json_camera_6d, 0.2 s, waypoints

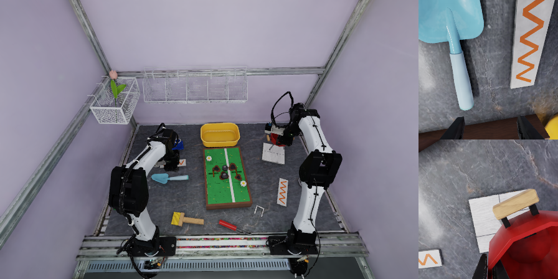R 371 19 927, -21 49 84, 44 -73 53, 4. L -174 140 907, 12 51 85, -4 -86 51, 52. Camera 877, -1 -64 -77
{"right": {"position": [0.371, 0.019, 0.927], "rotation": [-0.875, -0.480, 0.061, 0.435, -0.726, 0.532], "gripper": 0.004}, "left": {"position": [-0.174, 0.140, 0.907], "rotation": [-0.992, 0.093, 0.087, -0.035, -0.858, 0.513], "gripper": 0.052}}

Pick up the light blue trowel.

{"right": {"position": [0.370, 0.028, 0.922], "rotation": [-0.869, -0.491, 0.063, 0.436, -0.698, 0.568], "gripper": 0.000}, "left": {"position": [-0.183, 0.169, 0.902], "rotation": [-0.997, 0.073, 0.037, -0.033, -0.777, 0.629], "gripper": 0.052}}
